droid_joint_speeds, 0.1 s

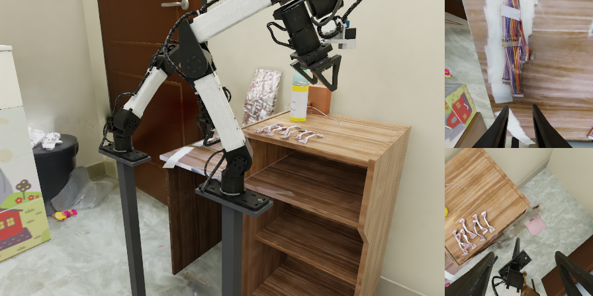R joints -57 66 93 -90 -8 -15, 135 -416 394, 37 -31 -88, -64 -77 0, 94. L joints -3 134 99 -55 -1 -4, 436 231 53, -1 2 -100, 2 -100 -2, 36. Camera -644 -741 523, 73 59 -35, 63 -77 0

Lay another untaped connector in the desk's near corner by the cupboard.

[0.00, 0.00, 0.00, 0.00, 0.00, 0.00, 0.00, 0.00, 0.00, 0.00, 0.00, 0.00, -0.02, 0.63]
